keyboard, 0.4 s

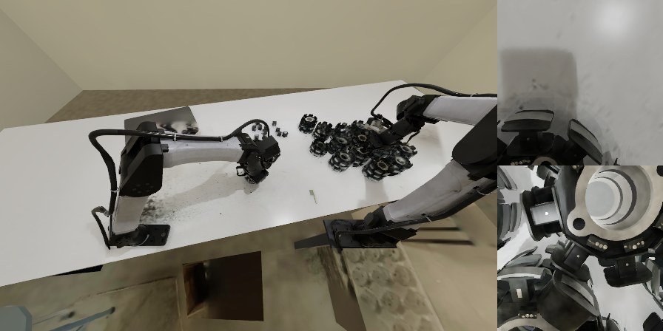R 540 497 404, -1 99 17, 100 0 9, 35. L 32 548 293, 18 97 14, 62 0 -79, 35. Camera 573, -1 84 54, 100 1 0

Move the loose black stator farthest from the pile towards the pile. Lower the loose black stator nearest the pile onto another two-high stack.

R> d1 x35 L> x35
